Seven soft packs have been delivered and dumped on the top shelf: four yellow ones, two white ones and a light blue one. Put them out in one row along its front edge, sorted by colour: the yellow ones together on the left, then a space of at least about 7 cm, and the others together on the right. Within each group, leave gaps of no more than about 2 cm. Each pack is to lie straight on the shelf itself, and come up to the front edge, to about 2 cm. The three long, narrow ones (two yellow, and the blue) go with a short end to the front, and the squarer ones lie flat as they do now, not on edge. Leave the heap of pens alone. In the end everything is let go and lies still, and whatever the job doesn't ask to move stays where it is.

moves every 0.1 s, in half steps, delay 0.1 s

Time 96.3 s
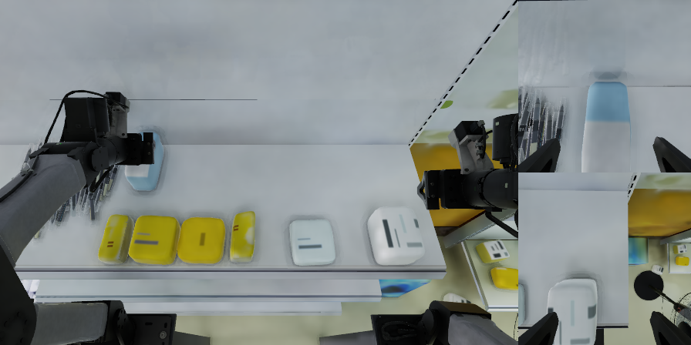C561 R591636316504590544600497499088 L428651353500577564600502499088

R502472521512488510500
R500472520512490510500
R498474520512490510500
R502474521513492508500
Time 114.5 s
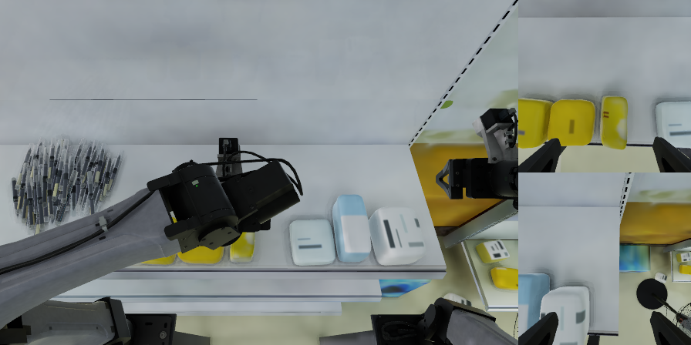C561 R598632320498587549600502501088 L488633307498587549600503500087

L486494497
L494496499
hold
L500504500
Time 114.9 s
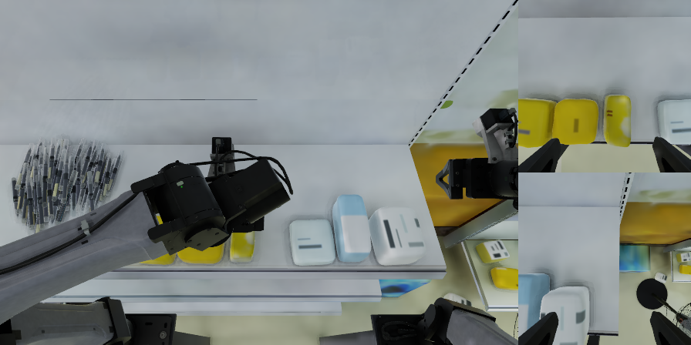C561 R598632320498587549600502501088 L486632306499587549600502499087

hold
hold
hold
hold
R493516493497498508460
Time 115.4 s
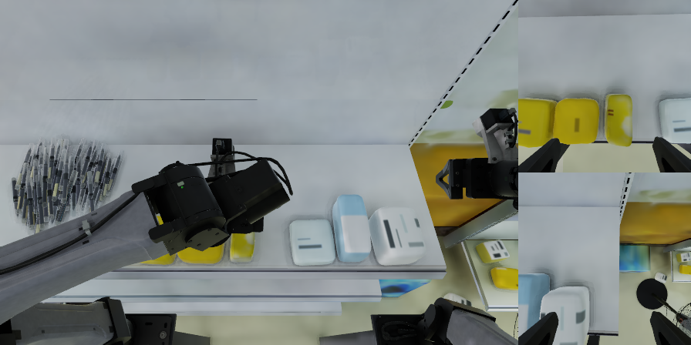C561 R598632320498587549600502501088 L486633306499587549600502498087

R488534488491496515460
R482560476486494522460
R473574473482490529460
R471564478487488528460
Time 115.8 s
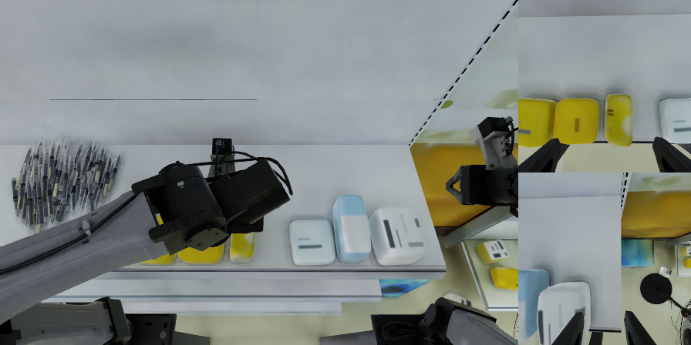C561 R598638317495590544600506499030 L486633306499587549600502498087

R471564480489486528480
R471570480488486530500
R471564480489486528500
R471568478489486528500
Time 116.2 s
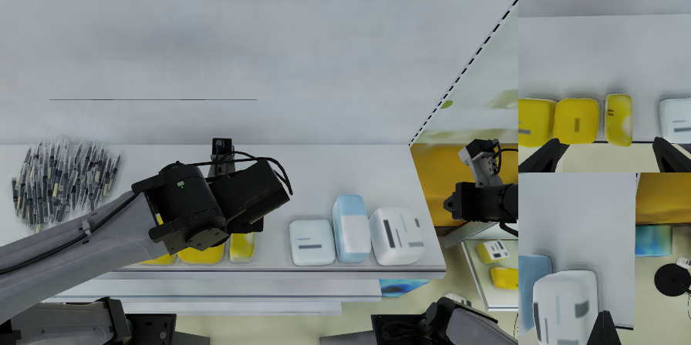C561 R595650311483592534598519499000 L486633306499587549600502498087

R471568478489486528500
R473564479491488529500
R477566481489488526500
R480564486491490525500
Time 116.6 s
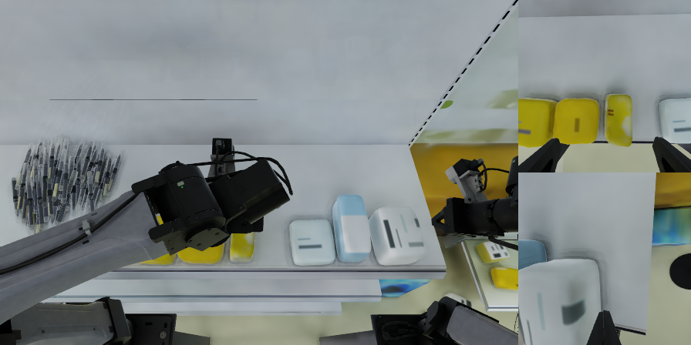C561 R594661306473593526596529498000 L486633306499587549600502498087

R481546492496490522500
R481540492497492516500
R483534495500494510500
R481532494498496510500
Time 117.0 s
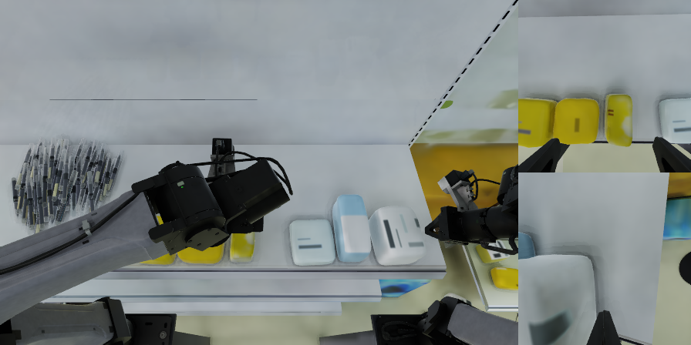C561 R594668305470592524595532499000 L486633306499587549600502498087

R477528494498498510500
R472516495498500510500
R465508493498502510500
R460502495498500510500
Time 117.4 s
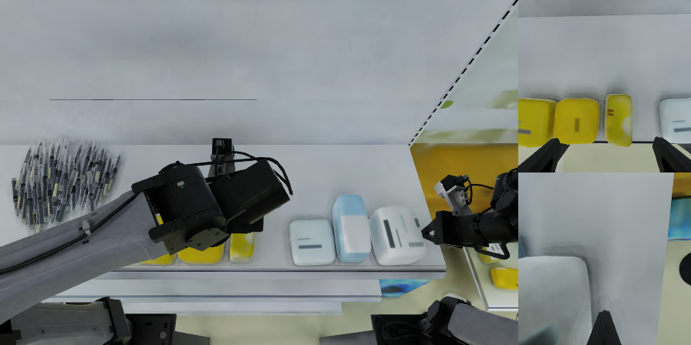C561 R593671305469592524595532498000 L486633306499587549600502498087

R460498495498498510500
R467496494498500510500
R467498492496500509500
R465500491496498509500
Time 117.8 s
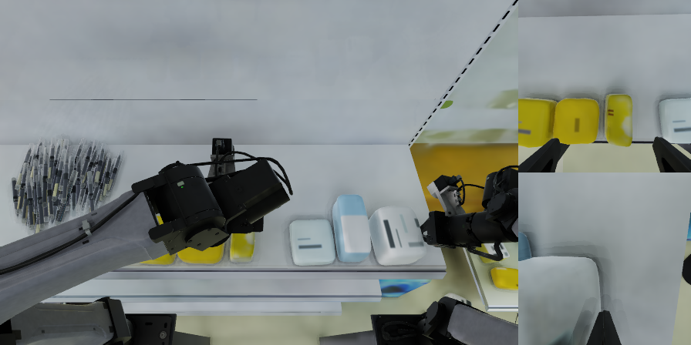C561 R589671305469592523595532498000 L486633306499587549600502498087

R469500490496498509500
R471502491496498509500
R473502491496498509500
R475500491496498509500
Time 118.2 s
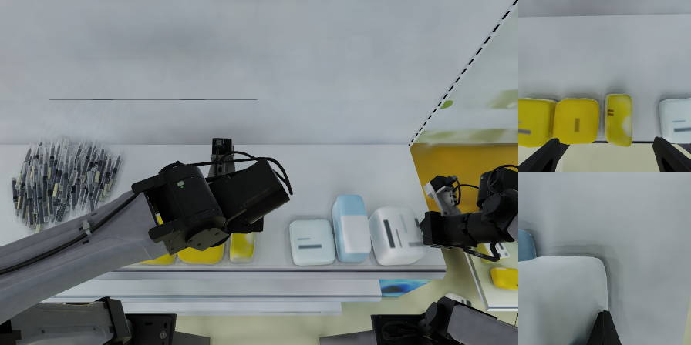C561 R588672304468592523594533499000 L486633306499587549600502498087

R477500490496498509500
R479500490496500509500
R479500490497498508500
R481500490497498508500
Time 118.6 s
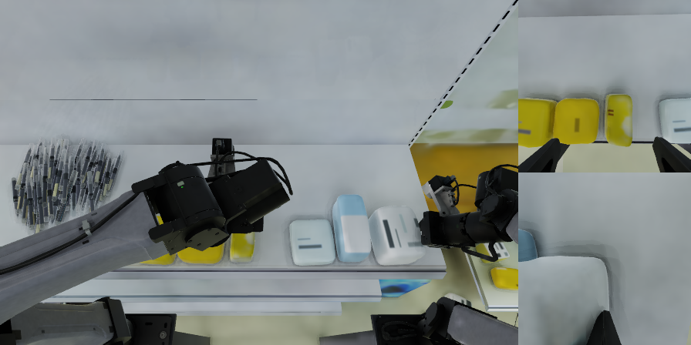C561 R587672305468592523594533499000 L486633306499587549600502498087

R481500490497498508500
R483500491497498508500
R487498494499500508500
R489498496499500506500
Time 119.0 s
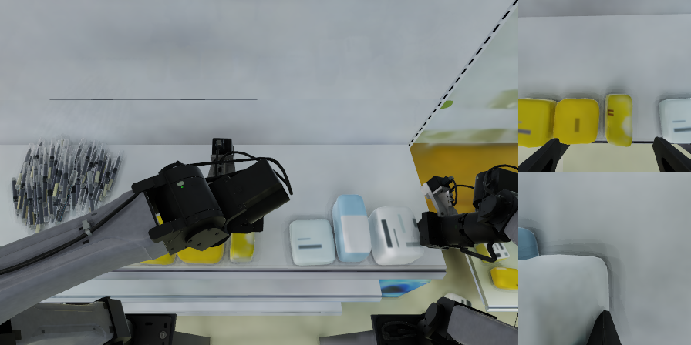C561 R586672304467592522594534499000 L486633306499587549600502498087

R492498497
R494498497
R497500495
R497500495
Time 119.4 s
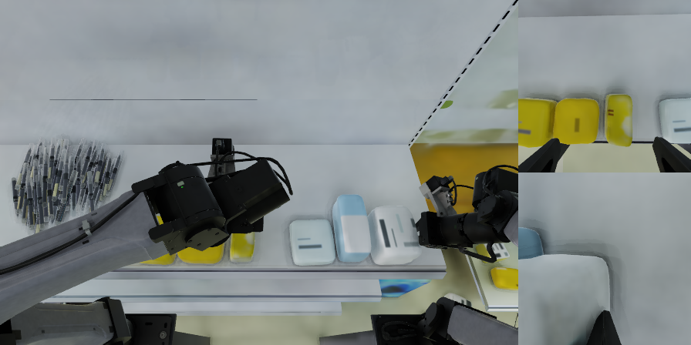C561 R585672304466591523593536499000 L486633306499587549600502498087

R499500496
hold
hold
hold
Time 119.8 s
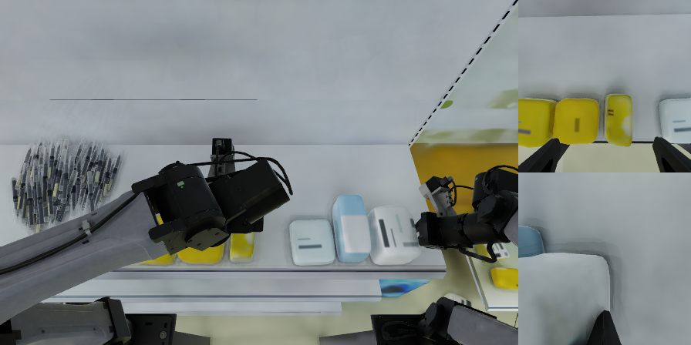C561 R585672304465591522593536499000 L486633306499587549600502498087

hold
hold
R510482490496496501500
R518466479493494503500
R525428486494498499500
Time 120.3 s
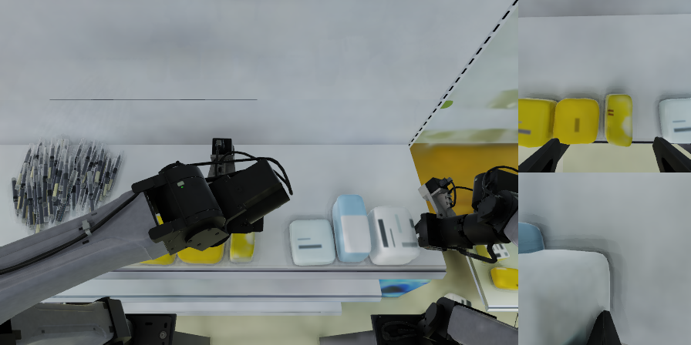C561 R585671301464591519593537498000 L486633306499587549600502498087

R530398502499502494500
R535386521512504480500
R542394528520506469500
R545406531523508462536
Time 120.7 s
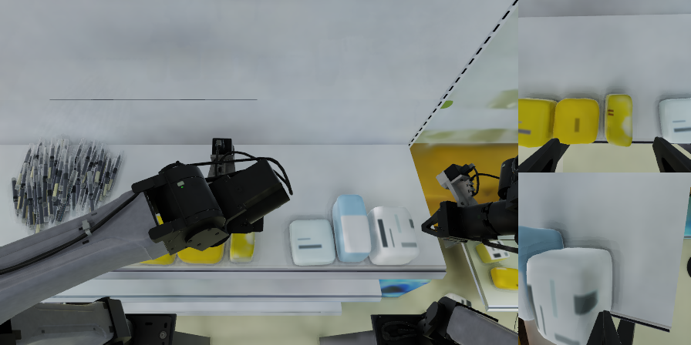C561 R589654305468591526594533498000 L486633306499587549600502498087

R550410538528508456536
R551412542531506455540
R553410544533506453540
R549422542530506459540
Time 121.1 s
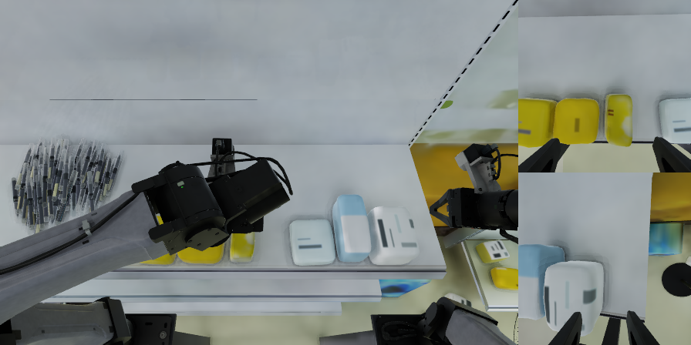C561 R592642309484591539599517502063 L486633306499587549600502498087

R546432539525508464529
R543452532519508473513
R537464531516508479505
R533470529513508482500
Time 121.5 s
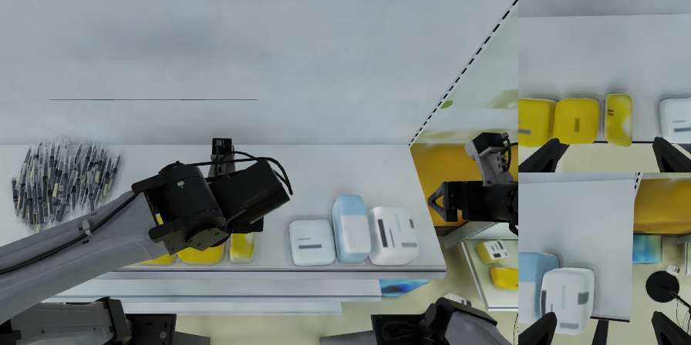C561 R594638310491590543600509503091 L486633306499587549600502498087

R531470528515506483500
R531470528515506484500
R529468530515506484500
R525472527515504486500
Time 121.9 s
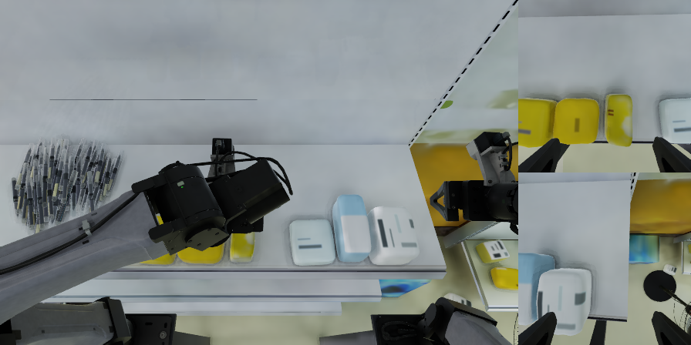C561 R595637311493590544600506502091 L486633306499587549600502498087

R519480520510504490500
R510492510505502495500
R505496505
R502498502
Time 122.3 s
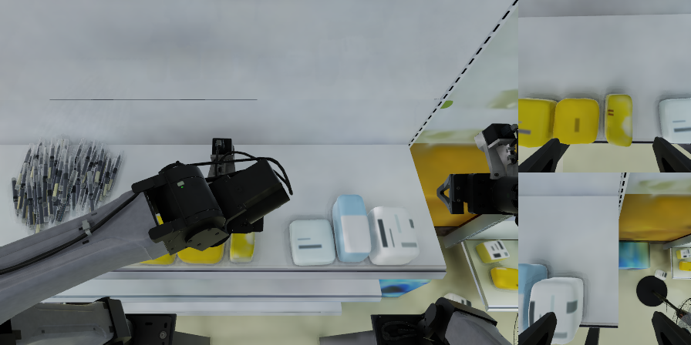C561 R598634314499587548600501500091 L486633306499587549600502498087

hold
hold
hold
hold
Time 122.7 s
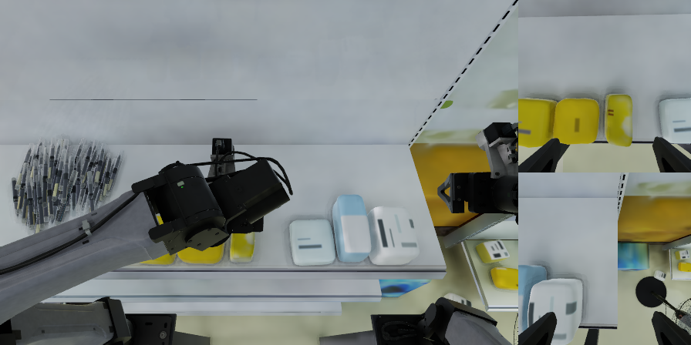C561 R598634314499587549600501500091 L486633306499587549600502498087

hold
hold
hold
hold
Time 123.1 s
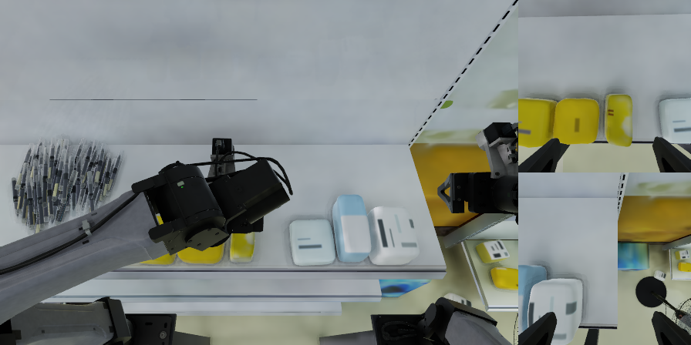C561 R598634314499587549600501500091 L486633306499587549600502498087

hold
hold
hold
hold
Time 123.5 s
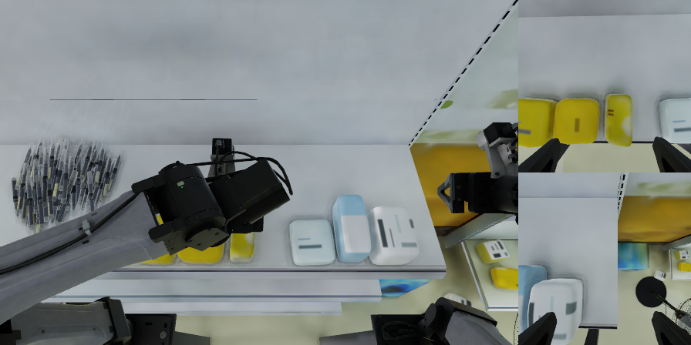C561 R598634314499587549600501500091 L486633306499587549600502498087

done
